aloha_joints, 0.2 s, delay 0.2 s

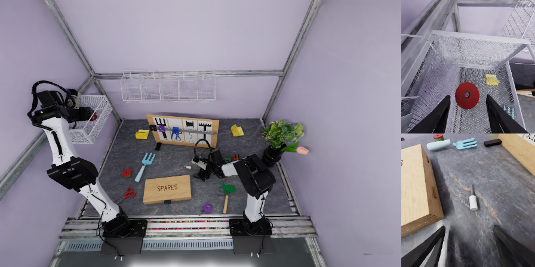R joints 27 106 42 14 -37 -30, 301 -40 16, 19 77 -61, 95 -31 -9, 80. L joints 32 118 138 -63 21 18, 478 524 335, 77 6 -64, 8 -100 0, 59. Camera -120 -66 886, 63 0 -77, -1 -100 -1
[0.551, 2.060, 2.416, -1.098, 0.359, 0.311, 0.63, 0.470, 1.843, 0.726, 0.243, -0.648, -0.516, 0.86]

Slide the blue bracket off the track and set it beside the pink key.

[0.603, 1.915, 2.391, -1.003, 0.457, 0.257, 0.63, 0.455, 1.804, 0.672, 0.468, -0.662, -0.259, 0.90]
